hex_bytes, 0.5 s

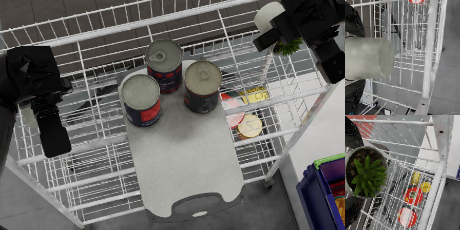R 226 1009 532, -1 94 34, -85 17 -50, 81. L -284 1037 393, -27 94 21, -92 -19 -35, 81. Camera 1093, 0 95 33, 100 0 0

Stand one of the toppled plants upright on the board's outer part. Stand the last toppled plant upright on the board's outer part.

8F994866068996BB8F8E682782369182B7A782C918
